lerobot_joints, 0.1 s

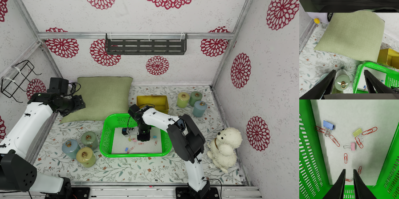R joints 42 114 83 -56 -4 -49, 277 -44 53, 0 7 -100, 100 2 0, 19. L joints -2 84 80 -55 0 -26, 362 292 234, 55 -2 -84, 33 -91 24, 70. Camera -143 -77 861, 67 0 -75, 0 -100 1
{"right_j1.pos": 41.6, "right_j2.pos": 114.4, "right_j3.pos": 83.3, "right_j4.pos": -56.5, "right_j5.pos": -4.5, "right_j6.pos": -49.5, "right_grip.pos": 20, "left_j1.pos": -2.2, "left_j2.pos": 83.6, "left_j3.pos": 80.1, "left_j4.pos": -54.8, "left_j5.pos": -0.2, "left_j6.pos": -25.9, "left_grip.pos": 75}

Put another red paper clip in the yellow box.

{"right_j1.pos": 43.3, "right_j2.pos": 113.7, "right_j3.pos": 78.3, "right_j4.pos": -49.5, "right_j5.pos": -5.8, "right_j6.pos": -48.2, "right_grip.pos": 20, "left_j1.pos": -2.2, "left_j2.pos": 83.6, "left_j3.pos": 80.1, "left_j4.pos": -54.8, "left_j5.pos": -0.2, "left_j6.pos": -25.9, "left_grip.pos": 75}
